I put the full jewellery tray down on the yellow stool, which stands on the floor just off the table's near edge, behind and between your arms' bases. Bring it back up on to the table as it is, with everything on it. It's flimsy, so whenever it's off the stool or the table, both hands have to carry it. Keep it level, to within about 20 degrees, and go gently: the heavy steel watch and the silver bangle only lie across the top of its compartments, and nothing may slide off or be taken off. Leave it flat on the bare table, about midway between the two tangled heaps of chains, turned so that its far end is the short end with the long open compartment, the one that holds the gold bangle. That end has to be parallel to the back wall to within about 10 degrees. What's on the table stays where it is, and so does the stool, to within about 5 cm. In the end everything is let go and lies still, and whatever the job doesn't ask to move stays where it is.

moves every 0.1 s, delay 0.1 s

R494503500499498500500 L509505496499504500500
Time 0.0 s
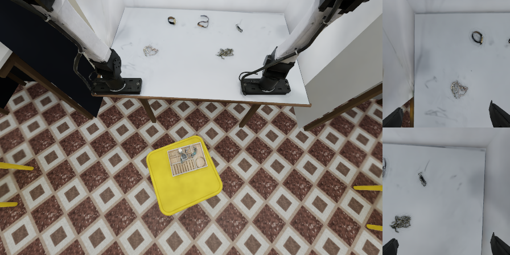C567 R591558425500588548600500501092 L439556421501587548600500499092

R487505499498495500500 L518510492497509501500
R475511497497490500500 L534518483495517501500
R464515495495486500500 L545523476495523501500
R454519491495482500500 L554528466495530502500
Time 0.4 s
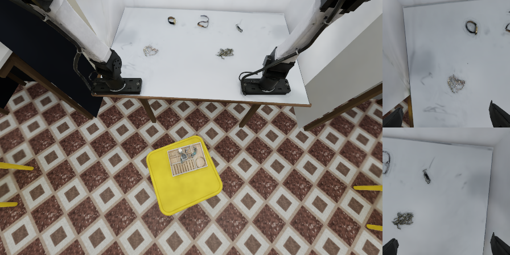C567 R586561425496589545600500508092 L446562417504590543599501487092

R448519488495480499500 L558530459495534502500
R445520482496478499500 L558532451495537502500
R444520479497478498500 L555533447496538502500
R443521472497476498500 L550533441497539501500
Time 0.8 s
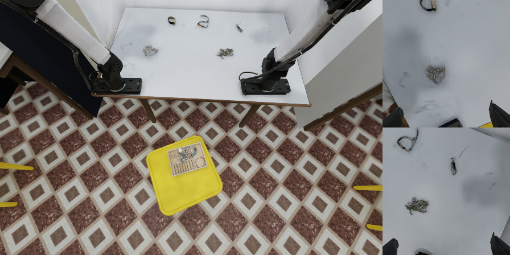C567 R567569421485593534594502534092 L466574403515594531586503450092

R443522468497475498500 L546532438497539501500
R443524461498473497500 L540531434498539500500
R444524455498472497500 L536531431498540500500
R447525448499470498500 L528529429499539499500
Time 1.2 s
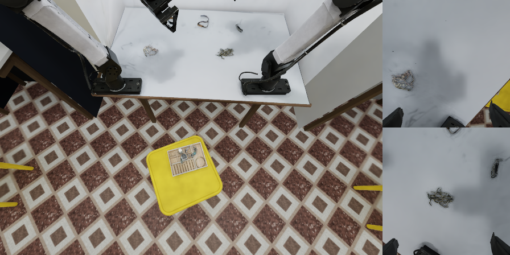C567 R543580407478596520574503567092 L483588378524595517550503414092

R450525444500470498500 L523527429499538498500
R456525437501469499500 L516524431499536496500
R460524434501469499500 L511522432499535496500
R468524430502469500500 L505520435499533495500
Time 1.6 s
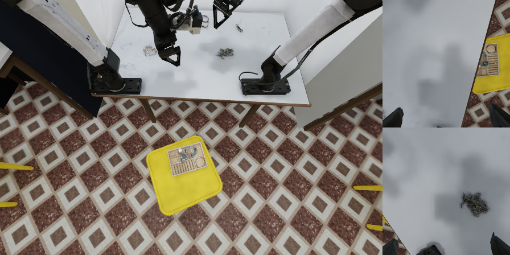C567 R527589390475596510547503588092 L489598357530595506515502401092

R473524428502469501500 L502519437499531495500
R482523425502469502500 L497516442499529495500
R487521424502469504500 L495514445498527495500
R495520422501469505500 L493513449498525495500
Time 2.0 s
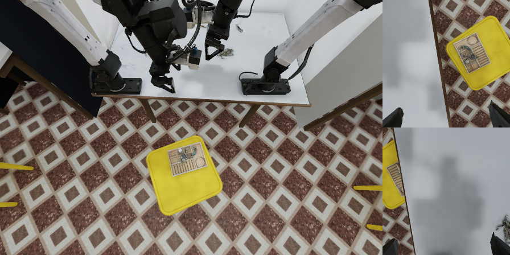C567 R517598364473596500508502600092 L490605336535594494480501402092

R501520422501470506500 L491512452497523495500
R510519422500470506500 L489510456497521496500
R516518423499470507500 L488510459497520496500
R521515430498473507500 L489508465497517496500
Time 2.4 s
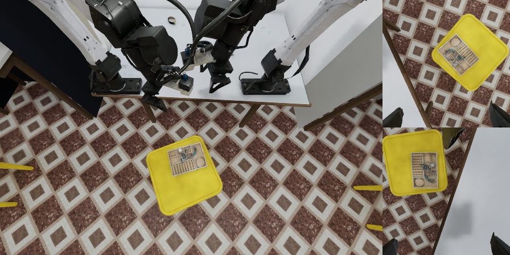C567 R516607335469594488468501595092 L487610320537591482456500410092

R524513437497476507500 L488508470498515497500
R522509454498482506500 L491506478499511498500
R518506467498487505500 L493504483499509499500
R509501483499494503500 L496502491499505499500
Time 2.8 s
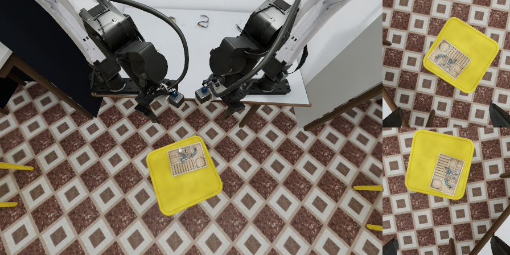C567 R523612314469592476442501581092 L483612312537590475443500418092

R503498493499498503500 L498501494499504500500
R500497498 L499500496
R500497499 L500499496
R500497499 L500499496
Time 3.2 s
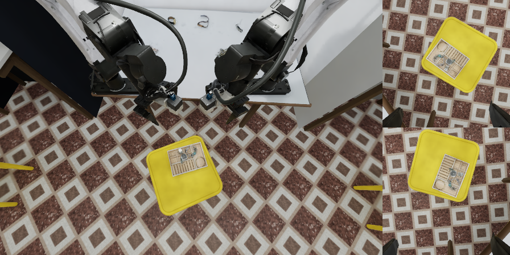C567 R525613312469592475438501579092 L483613311536590474441500419092

R499496498 L500499497
R499496499 L500499497
R500498500 L500499498
hold
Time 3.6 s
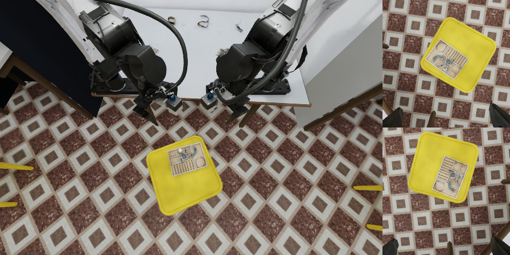C567 R525612312468591475439500579092 L483613310536589473440500420092

hold
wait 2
R499508499501505498500 L497507497500501500500
R498515498502510497500 L493514494501503501500
R498533498504521494491 L485532491503506503491
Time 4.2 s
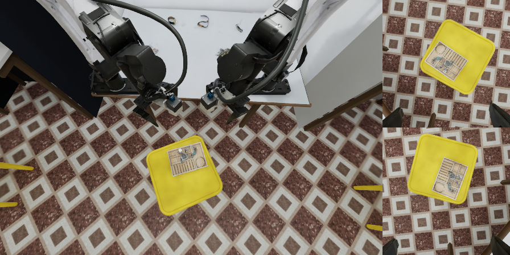C567 R524612311466591475440500580092 L483613309536589472439500421092

R498548499505530491491 L480545490504508505491
R497564501506540488484 L477560489506510506484
R496571502505546487488 L477568488507512507488
R496578502504550487482 L478575488508513507481
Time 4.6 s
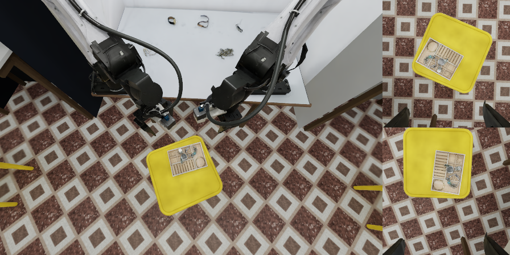C567 R523628308469594487463501593075 L478628303531590470431500428075

R496580502503551487487 L479578489508513507487
R496581501501552487482 L482580491508514507482
R492579495498552489487 L484581493508514507487
R490579492496553490484 L487582494509515506484
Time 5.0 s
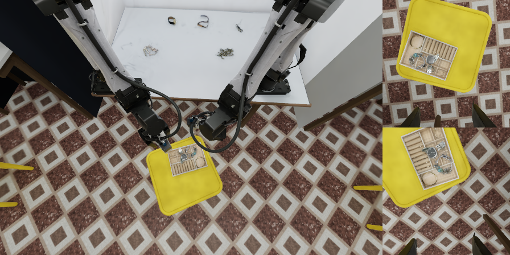C567 R523659308484599505517498599048 L472659297520594473419500441048

R492582493494553489490 L492581491508515505490
R493584495492553489492 L502577485506515503492
R495584496491553489500 L505576484505515503500
R498583496490552489500 L507575486505516503500
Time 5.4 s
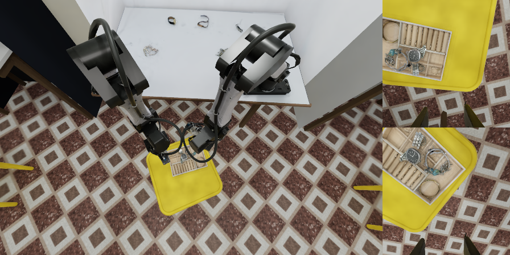C567 R520684306494600505557499582036 L469684296511597479412500452036

R500582497489552489500 L509575488505517502500
R501571498489546490500 L510564490503515501500
R503561500490540491500 L510554493503513501500
R503545500493527493500 L508539496502508500500
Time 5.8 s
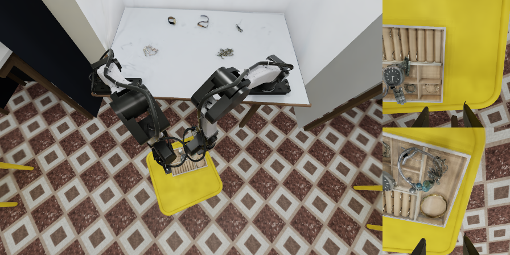C567 R519711304501600494591501542035 L471711293504599485405499468035

R503536501496516495500 L508530497501504500500
R502522502498509496500 L506517500
R501513503499505497500 L506508500
R501508504499504498500 L505503501
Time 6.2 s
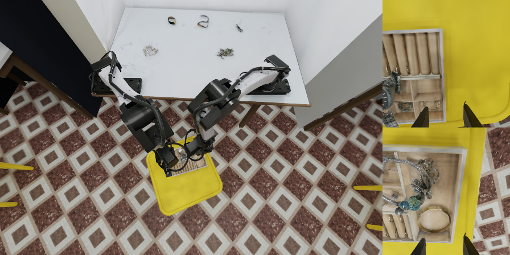C567 R519718304502600491595500531035 L472718292504599485404500473035

R502508504499503498500 L505502501
R503508505500502497500 L504502502
R504508506500502497500 L504502502
R503506505 L503502502
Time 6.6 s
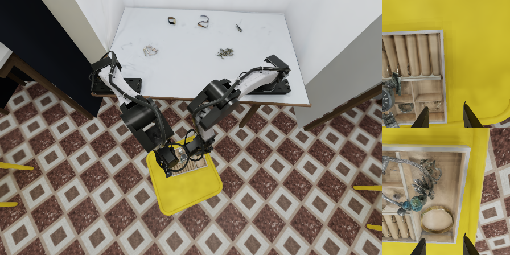C567 R519719304502600490595501530035 L472718292504599485404500473035

R502504504 L502502501
R501502502
hold
hold
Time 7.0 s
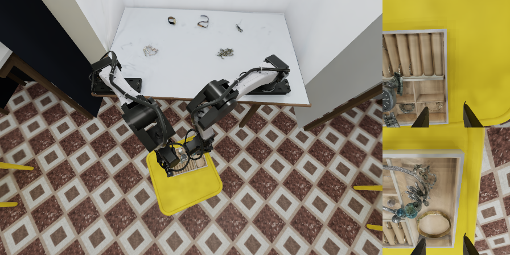C567 R519720305504599490596499529035 L473718292504599485404500472035

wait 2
R502501502500500500495 L500503501500500500495
R504503503500500500495 L499506502500500500495
R507504505 L499507503
R509505506 L499508503
